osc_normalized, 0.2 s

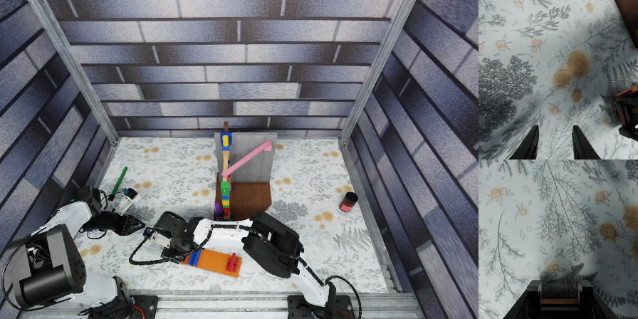R 177 187 28, 11 48 -87, 97 -22 0, 58. L 254 309 60, 28 -52 -81, -50 -80 34, 35. Camera -122 -53 875, 64 0 -77, 0 -100 0

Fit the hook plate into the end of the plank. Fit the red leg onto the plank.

[-0.001, -0.001, -0.015, -0.006, 0.005, -0.004, 0.64, 0.000, 0.000, 0.000, 0.000, 0.000, 0.000, 0.24]
